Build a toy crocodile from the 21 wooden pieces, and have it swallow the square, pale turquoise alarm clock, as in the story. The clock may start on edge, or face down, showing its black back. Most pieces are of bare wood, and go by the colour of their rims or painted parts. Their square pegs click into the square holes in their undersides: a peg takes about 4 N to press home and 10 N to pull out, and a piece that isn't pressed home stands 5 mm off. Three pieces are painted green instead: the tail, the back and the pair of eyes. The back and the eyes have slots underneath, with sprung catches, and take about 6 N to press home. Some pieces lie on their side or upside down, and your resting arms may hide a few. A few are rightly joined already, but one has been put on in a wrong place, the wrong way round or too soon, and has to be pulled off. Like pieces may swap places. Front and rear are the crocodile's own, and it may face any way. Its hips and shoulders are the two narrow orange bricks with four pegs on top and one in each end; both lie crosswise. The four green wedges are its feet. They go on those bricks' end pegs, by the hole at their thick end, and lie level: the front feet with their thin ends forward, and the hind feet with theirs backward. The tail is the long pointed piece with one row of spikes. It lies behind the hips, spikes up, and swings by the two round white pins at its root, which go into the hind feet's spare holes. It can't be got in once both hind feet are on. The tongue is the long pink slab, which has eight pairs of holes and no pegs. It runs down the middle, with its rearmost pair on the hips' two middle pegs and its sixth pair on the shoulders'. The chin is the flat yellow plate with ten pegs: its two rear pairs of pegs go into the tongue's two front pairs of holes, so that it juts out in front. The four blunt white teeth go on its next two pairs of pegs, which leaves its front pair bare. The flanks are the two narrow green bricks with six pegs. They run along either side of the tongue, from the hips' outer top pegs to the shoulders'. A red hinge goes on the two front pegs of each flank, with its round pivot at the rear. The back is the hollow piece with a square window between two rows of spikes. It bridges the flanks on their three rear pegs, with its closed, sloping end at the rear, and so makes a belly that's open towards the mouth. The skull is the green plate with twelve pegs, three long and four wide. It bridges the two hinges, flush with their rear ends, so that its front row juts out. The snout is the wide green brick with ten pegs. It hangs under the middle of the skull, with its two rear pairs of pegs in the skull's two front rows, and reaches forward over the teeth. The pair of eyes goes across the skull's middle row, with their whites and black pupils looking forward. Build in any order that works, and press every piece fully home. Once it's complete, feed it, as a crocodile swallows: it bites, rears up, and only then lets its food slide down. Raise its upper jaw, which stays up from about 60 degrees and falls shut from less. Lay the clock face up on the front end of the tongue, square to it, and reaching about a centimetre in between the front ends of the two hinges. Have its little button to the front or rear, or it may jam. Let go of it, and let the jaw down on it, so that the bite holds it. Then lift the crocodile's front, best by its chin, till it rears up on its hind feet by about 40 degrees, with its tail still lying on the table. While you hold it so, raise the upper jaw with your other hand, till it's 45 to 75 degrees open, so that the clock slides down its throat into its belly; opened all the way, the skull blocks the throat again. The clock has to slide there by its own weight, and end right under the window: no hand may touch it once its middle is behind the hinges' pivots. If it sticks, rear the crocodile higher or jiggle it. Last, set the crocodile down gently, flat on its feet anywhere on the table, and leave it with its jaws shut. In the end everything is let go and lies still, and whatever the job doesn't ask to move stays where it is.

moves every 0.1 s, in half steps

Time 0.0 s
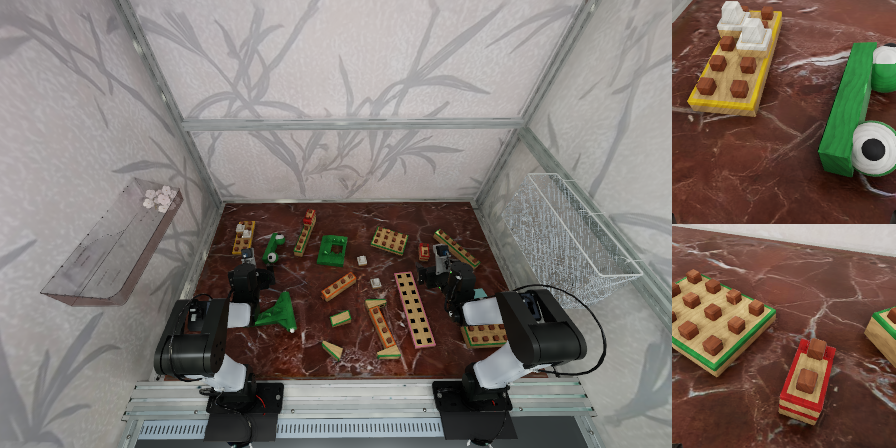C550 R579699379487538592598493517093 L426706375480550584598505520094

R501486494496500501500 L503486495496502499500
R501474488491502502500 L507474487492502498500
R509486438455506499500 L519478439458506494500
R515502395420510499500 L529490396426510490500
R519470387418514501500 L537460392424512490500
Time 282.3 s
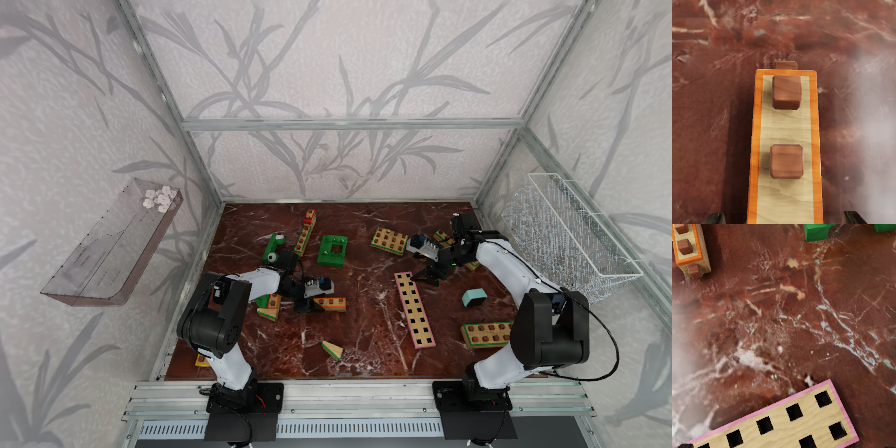C550 R556682362435573518529502596084 L488714345569573499502496400052

L477406457483500504517
L487422445469488511524
L490438440458478521515
L492462432440460537510
L495480429428448550500
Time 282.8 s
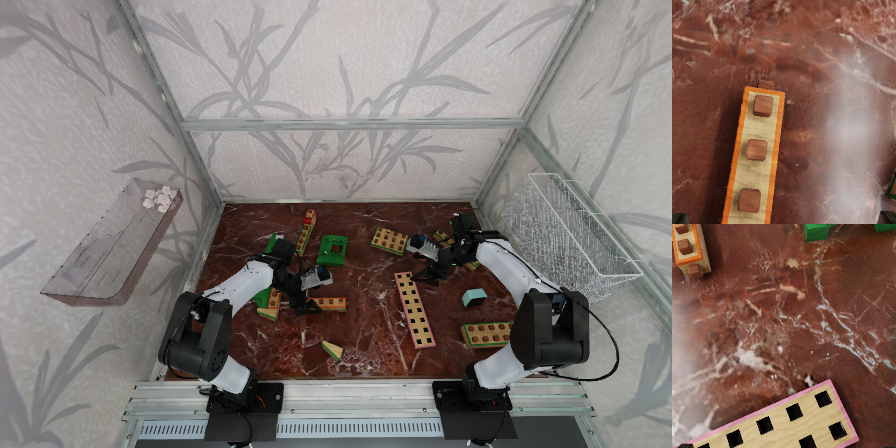C550 R556682362435573518529502596084 L486699340562578494515480403084

L496492425426440560500
L491496426428434567500
L490498430439428574500
L488502431446426578500
L487504433458424578500
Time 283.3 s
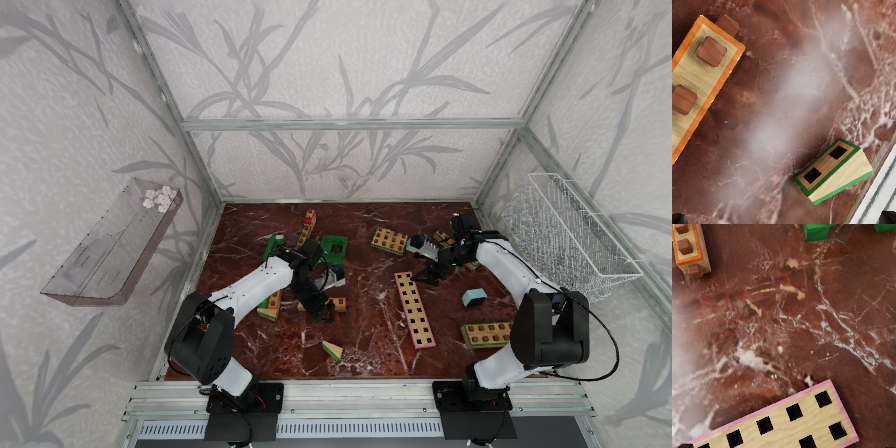C550 R556682362435573518529502596084 L489697329535592481557463427084

L485502437466424580500
L489500442481424578500
L494498447492426574500
L504510450501438562500
L511522453509450549500
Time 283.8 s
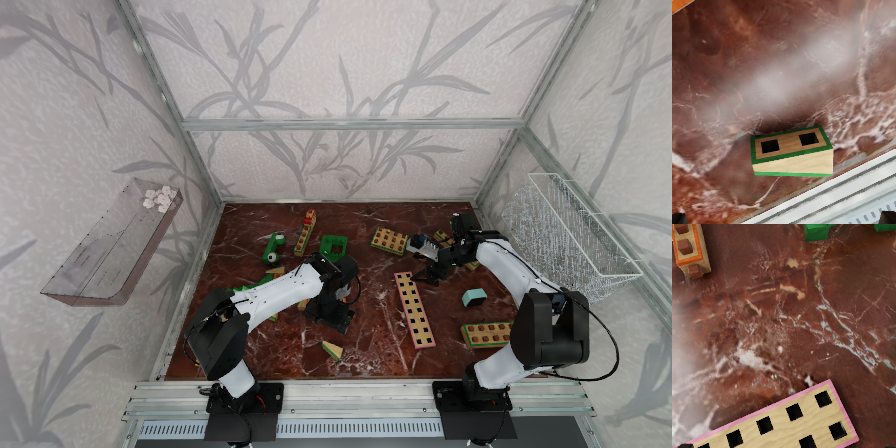C550 R556682362435573518529502596084 L495697318506598480589486457084

L510542459508470535500
L507556463505486522500
L490552473502496517500
L477544478498502516500
L479524487499502512500
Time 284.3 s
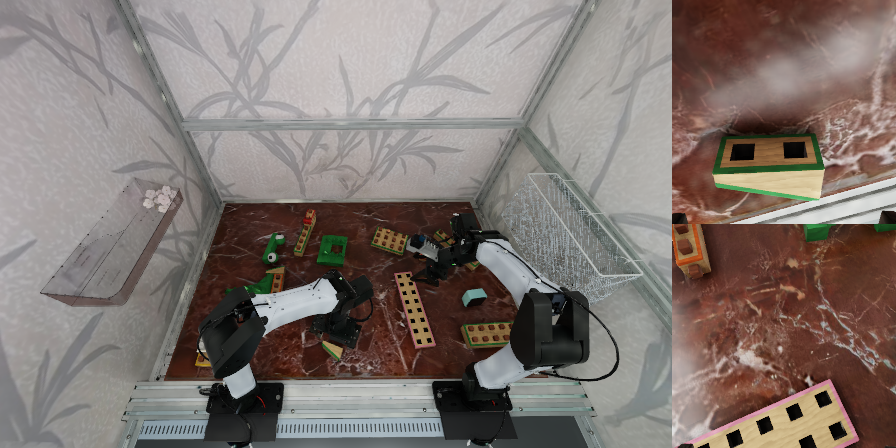C550 R556682362435573518529502596084 L497705312498598480593495464084

L482514491502502511500
L482508491502502509500
L482508491502504511500
L480506491502504511500
L482506491502504511500
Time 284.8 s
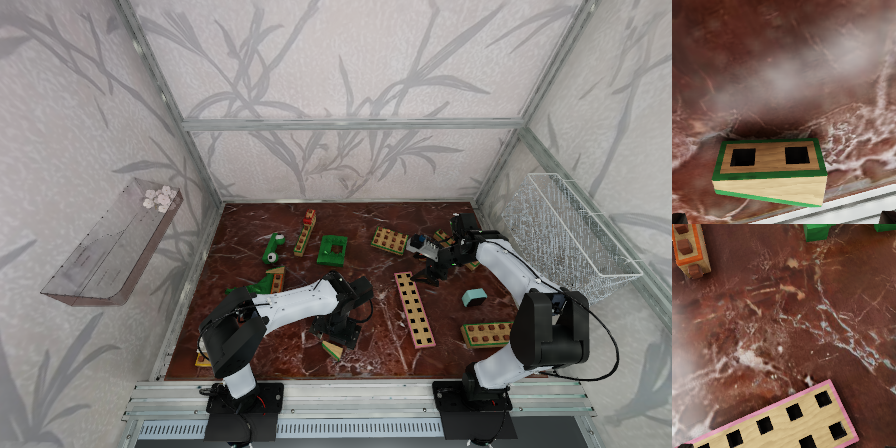C550 R556682362435573518529502596084 L497706312497598481593496463084

L482504491500502510500
L485502492498502508500
L487500495
L491500496
L495502497
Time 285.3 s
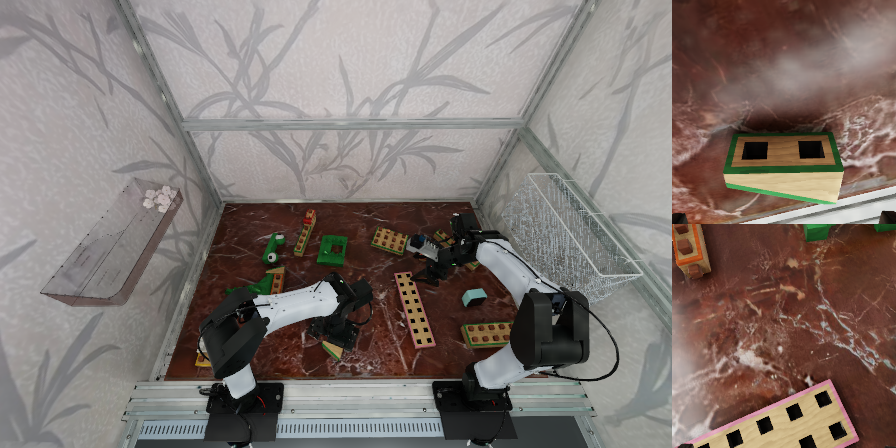C550 R556682362435573518529502596084 L495706311494598481593499463084

hold
hold
hold
L508512502503500497500
L515524506504500493500
L517538506506500493500
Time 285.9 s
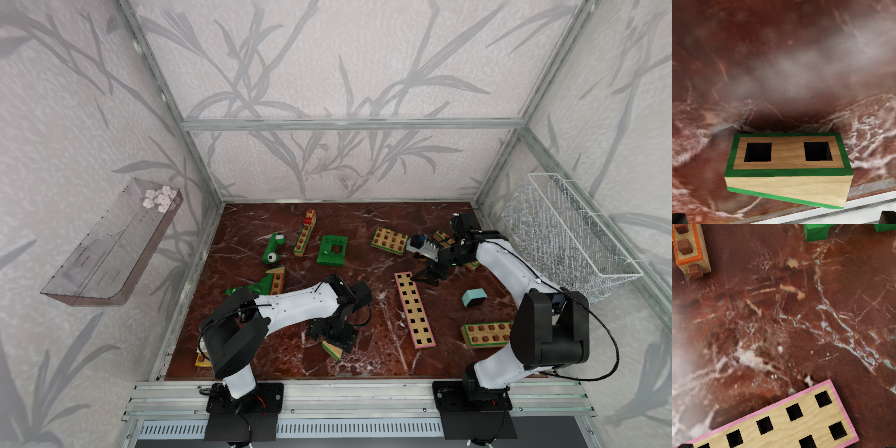C550 R556682362435573518529502596084 L494709311493598480593499462084

L520548509506500491500
L517548506504500493500
L513544505504498493500
L510532502503498495500
L506522501503498497500
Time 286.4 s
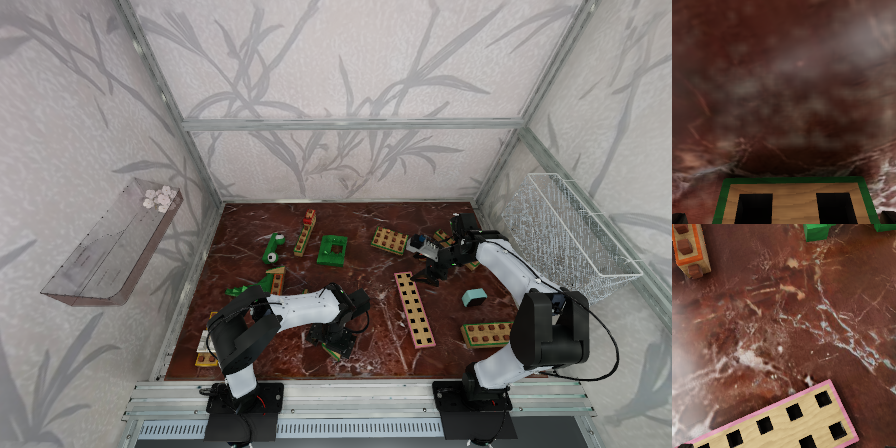C550 R556682362435573518529502596084 L493717309492598480592500462084

L510512502
L511506505
L513504505
L511502507
L511502507
